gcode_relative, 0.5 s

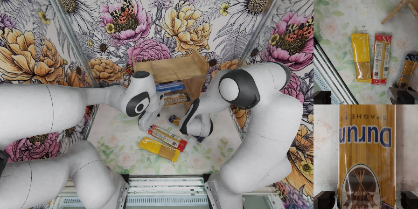R 341 -207 20, 3 3 -100, 76 -65 0, 78. L 253 67 297, -9 -17 -98, 88 -47 0, 76. Camera -131 58 881, 65 -1 -76, -1 -100 0

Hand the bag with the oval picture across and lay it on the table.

T1 G91 G1 X0.0 Y0.1 Z0.0 A0.0 B0.0 C0.0 S44.9
T2 G91 G1 X0.0 Y0.0 Z0.0 A0.0 B0.0 C0.0 S77.6
